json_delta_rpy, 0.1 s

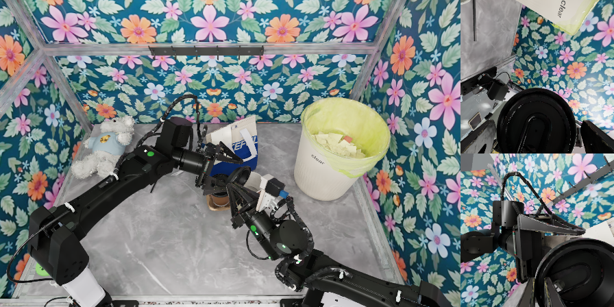R 231 -69 325, 78 58 23, 60 -62 -51, 11. L 281 -71 306, -15 -94 -30, 35 -33 87, 88. Camera -113 -57 895, 62 -1 -78, -1 -100 0

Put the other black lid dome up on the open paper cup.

{"right": {"grip": 0.00}, "left": {"grip": 0.94}}
